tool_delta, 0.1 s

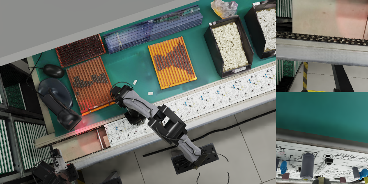R 14 1319 106, 27 88 -39, 82 0 57, 7. L -304 1233 -113, -7 99 15, 91 0 42, 30. Camera 1337, 0 98 19, 100 0 0

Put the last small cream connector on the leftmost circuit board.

R509500504500503500495 L500500500500500500500
